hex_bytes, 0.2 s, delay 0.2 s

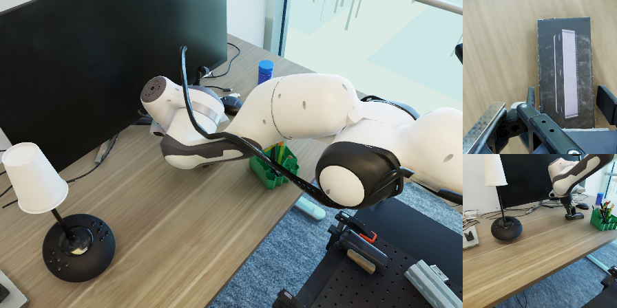R -69 819 720, 29 92 25, 51 7 -86, 68. Camera 842, 0 75 66, 100 0 0

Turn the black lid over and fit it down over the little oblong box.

86C7E37777D473B7F8B03
